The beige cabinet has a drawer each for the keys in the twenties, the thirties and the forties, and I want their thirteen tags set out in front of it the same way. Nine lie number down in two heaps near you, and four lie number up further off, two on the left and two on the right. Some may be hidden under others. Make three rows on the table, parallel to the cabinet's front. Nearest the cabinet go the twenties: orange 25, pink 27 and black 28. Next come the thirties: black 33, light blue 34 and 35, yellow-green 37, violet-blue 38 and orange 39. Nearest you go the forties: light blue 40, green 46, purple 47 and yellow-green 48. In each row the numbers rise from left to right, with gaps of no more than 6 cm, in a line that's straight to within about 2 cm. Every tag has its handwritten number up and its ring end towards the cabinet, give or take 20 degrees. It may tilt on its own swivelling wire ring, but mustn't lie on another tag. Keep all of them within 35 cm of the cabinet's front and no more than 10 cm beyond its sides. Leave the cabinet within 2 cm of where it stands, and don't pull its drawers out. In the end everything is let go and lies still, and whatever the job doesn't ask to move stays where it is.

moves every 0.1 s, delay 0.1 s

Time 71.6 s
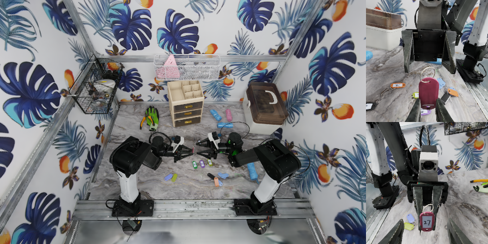C552 R523678346400502498498515599056 L520685346600505501502480402020

R485502502 L503490502504500498500
R490502502 L502492502503500499500
R494503502 L501494502
R497504502 L500495501
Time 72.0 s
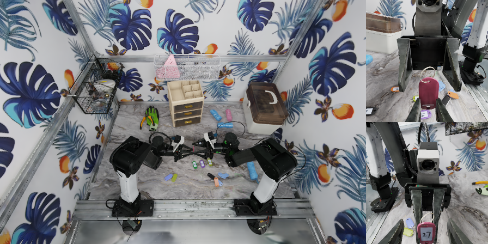C552 R520678346400502499499515599056 L521683346600503500501482402020

R498504501 L500498501
R498503501
R498503500
R499502500 L500502500
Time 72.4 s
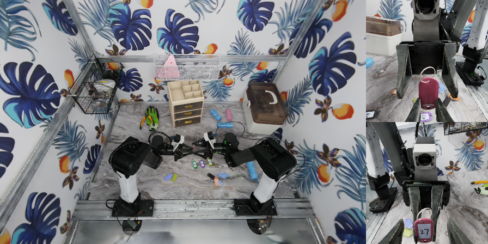C552 R520678346400502499500515599056 L521682346600503500501483401020

L500502500
hold
hold
hold
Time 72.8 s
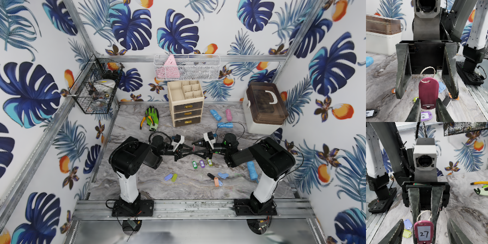C552 R520678347400501500500514599056 L521683346600503500501482402020

R500502499
R500502499
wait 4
R500502499499500499460
R500502499499500499460
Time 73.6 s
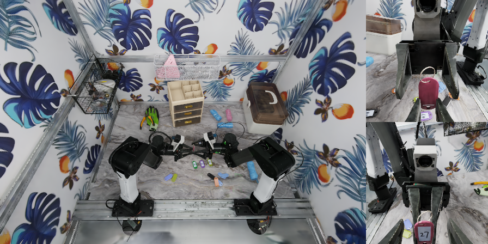C552 R519678347400501500500514599038 L521683346600503500501483402020

R501502499499500499476
R501502499499500499493
R501502499499500499493
R501502499499500500494
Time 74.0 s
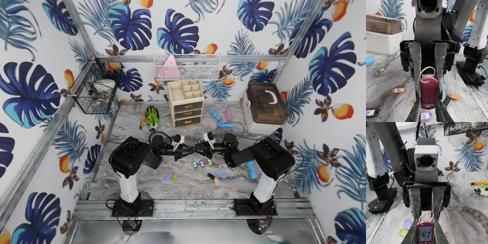C552 R519678346400501500500515599021 L521683346600503501501482402020

R501502499499500500504
R501501499500500500490
R501501499500500500504 L499499500500500499514
L499499500500500499513
R508503503498502497500 L488500500500499501509
R515504508497504495500 L477501499499499503500
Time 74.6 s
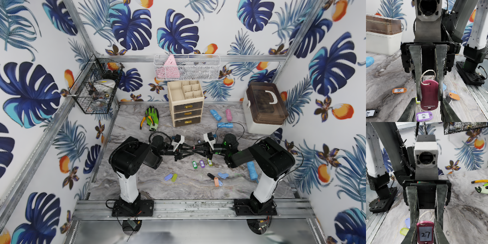C552 R520679346400502500500516599021 L521683346600503501501483402032

R515514519491513486500 L472504494498498510500
R512520529487520478500 L471510490496497516500
R506527536481527469500 L474521482491497524500
R503533541477532463500 L474535478486495530500
